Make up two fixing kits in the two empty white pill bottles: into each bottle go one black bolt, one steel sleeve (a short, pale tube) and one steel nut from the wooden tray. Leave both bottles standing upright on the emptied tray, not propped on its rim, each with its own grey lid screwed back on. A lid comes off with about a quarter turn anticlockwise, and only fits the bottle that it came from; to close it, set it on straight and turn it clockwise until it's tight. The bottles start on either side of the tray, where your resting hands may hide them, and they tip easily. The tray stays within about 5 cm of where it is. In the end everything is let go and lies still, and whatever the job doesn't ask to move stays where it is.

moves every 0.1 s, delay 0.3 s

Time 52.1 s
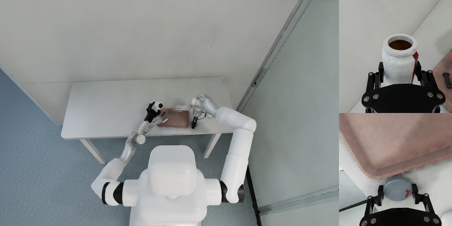C559 R553813415500600500534500594050e592708357 L489787437542497591567569471052e422780307

R497471499
R490455504504497502490
R483449505507494504490
R475457505509492505490
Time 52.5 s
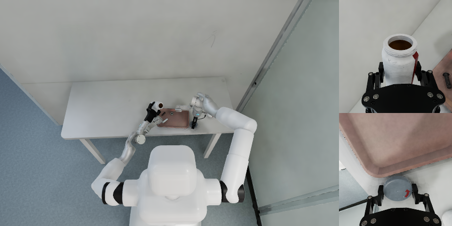C559 R552810414500600499534501594050e593707356 L489787437542497591567569471052e422780307

R471468506509491505490
R471477505510489506490
R473480506513488507490
R472483505513488507490
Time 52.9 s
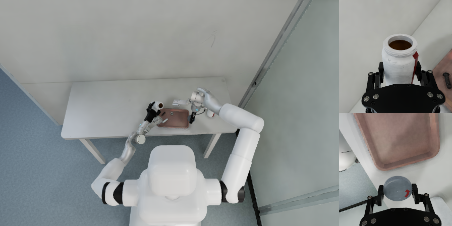C559 R545794416495600508526493596050e596698353 L489787437542497591567569471052e422780307

R470483504513488507490
R467482505513488507490
R466482505512487507490
R479489502507492504490
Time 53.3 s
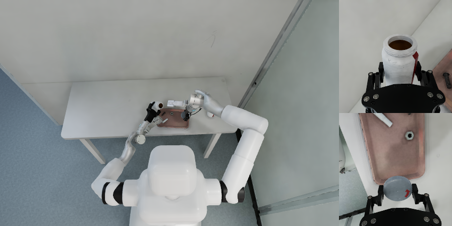C559 R534787418483596524511477597050e600697351 L489787437542497591567569471052e422780307

R481490503507493504490
R472486506511490505490
R480490502507493504490e502507501
R479491501507493504490e503509501
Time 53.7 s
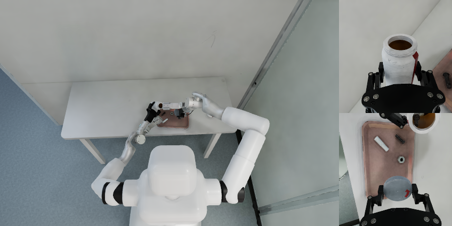C559 R523781421472589535499464593050e602697350 L489787437542497591567569471052e422780307

R471487504510490506490
R478491501506492504490
R483492502506493504490
R480490504508492505490
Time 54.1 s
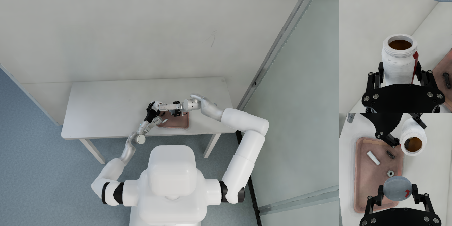C559 R511776423459581543489449585050e602700351 L489787437542497591567569471052e422780307

R480491503507493504490
R488495501504496502490
R491500503502498501490
R491503505
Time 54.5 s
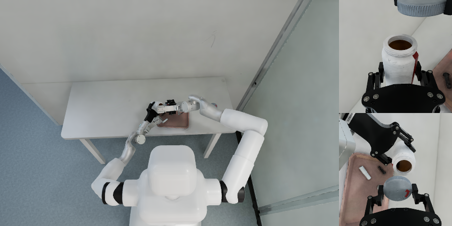C559 R505773424452575546484441580050e601701351 L489787437542497591567569471052e422780307

R490504505501499501490
R492502504502499501490
R493502504
R493502504501499501490
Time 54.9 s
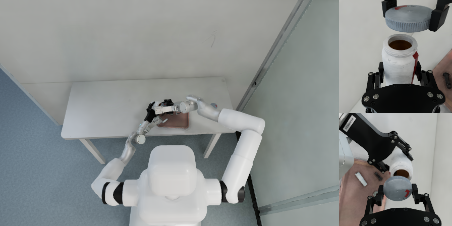C559 R500774426449573546483439577050e599702353 L489787437542497591567569471052e422780307

R494502504
R494502504501499501490
R495500502
R498499501
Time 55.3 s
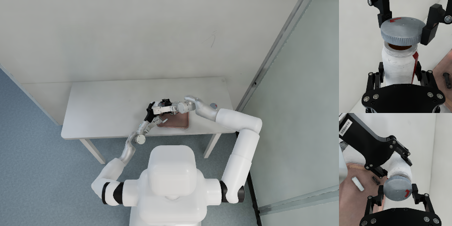C559 R498775427448572547482438576050e597703354 L489787437542497591567569471052e422780307

hold
hold
hold
hold
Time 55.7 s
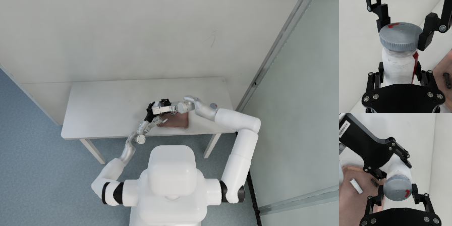C559 R497775428447571547482437575050e596704355 L489787437542497591567569471052e422780307

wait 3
R499503503
R498506506
R498506505
R498506504
R497506503
R497507503
R498504501
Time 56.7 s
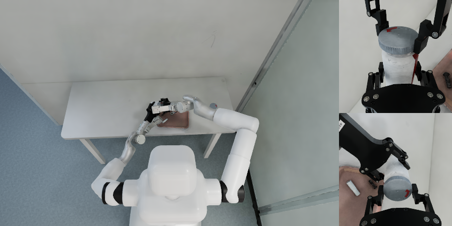C559 R496777430447571547482437575050e595705355 L488787437542496591567569472052e422780307

R500502500
hold
R500502499490513509490
R500502499480527518490
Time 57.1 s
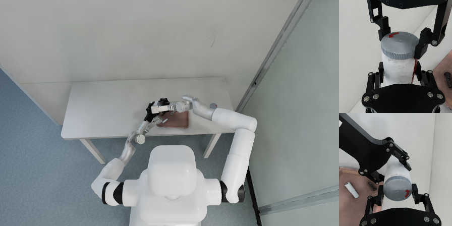C559 R495778431447571547482437575050e593707356 L488787437542496591567569472052e421780307

R500501499477531520490
R500501499477530520490
R500501499477530521490
R500501498477531522490e506547493
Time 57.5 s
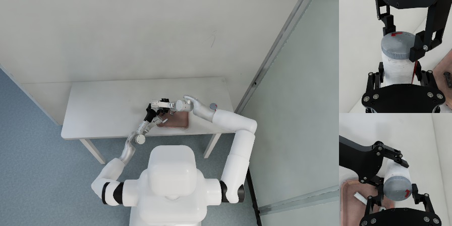C559 R495779430447571547513452587050e595712356 L488787437542497591567569472052e421780307

R500500498477531521490e502550491
R500500498476531522490
R500500499477531521490
R500500499477531521490
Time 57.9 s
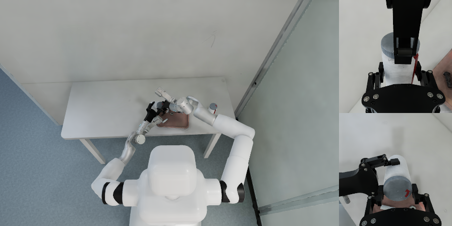C559 R495779430448571547561493579050e597727354 L488787437542497591567569471052e421780307

R499500500487517513490
R500500500497504504490
hold
hold
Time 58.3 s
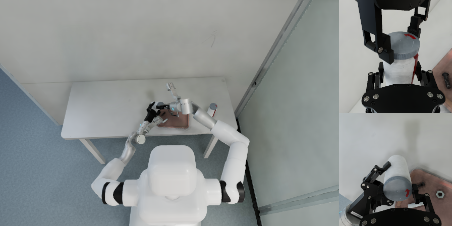C559 R495779430447571547584534542051e596742351 L489787437543497590567569471053e422780307

hold
R500500500500500500517
R500500500500500500517
R500500500500500500515
hold
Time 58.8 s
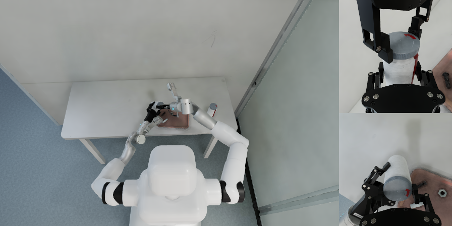C559 R495779430447571547584536540051e596743350 L489787437542497590567569471052e422780307

R508491492
R516482486
R524486484503500500500 L508502498497500496490
R529496484506501500500 L516502496494500493490
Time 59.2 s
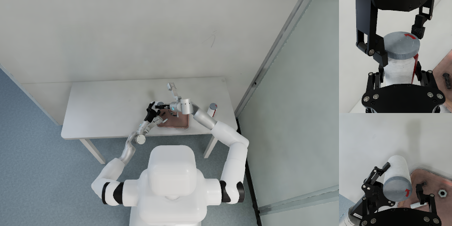C559 R496778429447571547584537540066e597743349 L489787437542496590567569471052e422780307

R530503483507502499500 L521501494493500492490
R528506483507501499500 L522501494492500491490
R528507483507501500500 L525501493492500490490
R530509483506501499500 L526501493492500490490
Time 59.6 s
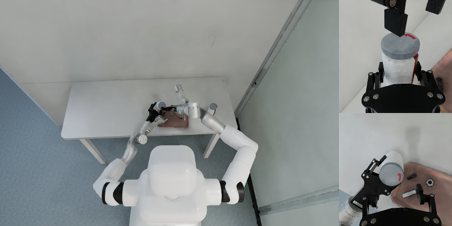C559 R507775424449568552585534540066e608743343 L493788436542499591571563468052e424782307

R530509482506501499500 L526501493491501490490
R531509483507502499500e525502466 L526501493491501490490
R530511483507502499500e523501465 L525501493492500490490
R530511484506501500500 L525501492491500490490
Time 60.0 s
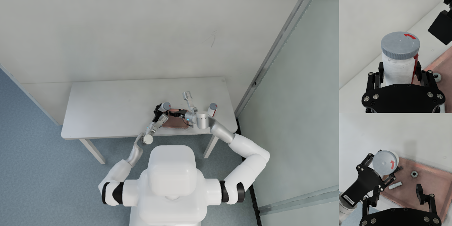C559 R520777418451563560587529541066e620744332 L502788434542504591579548461052e430784306

R532511486506501500500 L525501492491500490490
R532511488507502499500 L526500493492500489490
R532513489506502498500 L526502493491500489490
R532514491506502499500 L525502493491500490490
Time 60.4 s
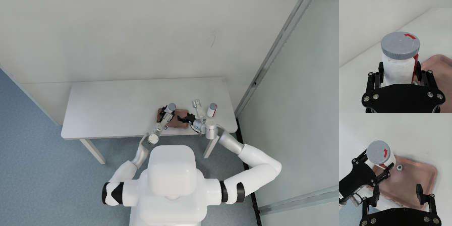C559 R533780413453555569588524541066e630742318 L512789431543510590584531456052e438787305

R533514494507502499500 L524502494491500490490
R533516497507502499500 L521506495492500492490
R534516500507502499500 L518511496494500493490e507500503
R535516502507502498500 L516514496494500494490e503499504
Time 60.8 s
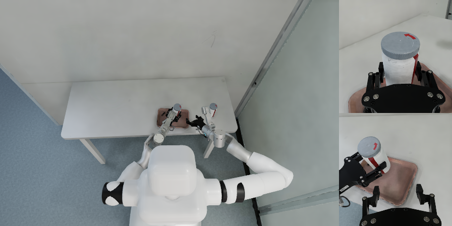C559 R546783410456547576590518541066e636737307 L523789428545514588587513453052e446788305

R535516505507503498500 L512517496497501498490
R534516507507503499500 L507520498
R533516508506502499500 L505524499
R534517509506503499500 L504516498
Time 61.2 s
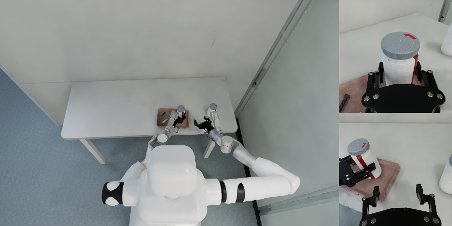C559 R560787411459538583591512540066e638733300 L529793427546518587588500453052e450788305

R533515510507503499500 L503507498e492498507
R528515508506502498500 L502501499e490497508
R519511506504501499500
R515509505503501499500
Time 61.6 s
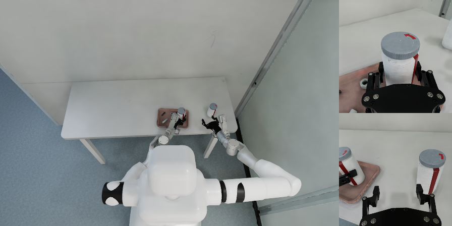C559 R574792415462528588592507537066e638733299 L531799426546518587588499453052e450788305

R514508504503501499500 L501501499
R513508503
R510507503502501500500 Le493498506
R508505503e498508498 Le492497507
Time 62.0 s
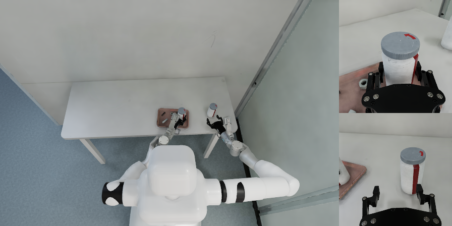C559 R582795418465522591593503536066e638736300 L531799426547518587588500453052e448788307

R506506501501500499500
R507504502
R506503502502500500500
R506502502
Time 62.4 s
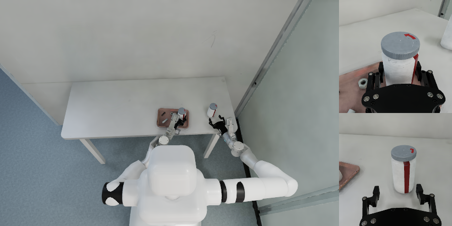C559 R586797419466519592594501535066e637738300 L531800426547518587588500453052e447787309

R504503501
R502502501 Le496498504
Le496498504
hold
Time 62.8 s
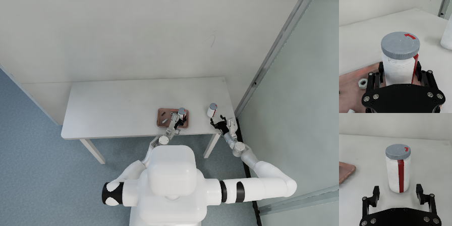C559 R589798420466518592594500535066e637739300 L531800426547518587588500453052e446787309

hold
hold
R496502510 L500500500500500500515
R492504520 L500500500500500500515
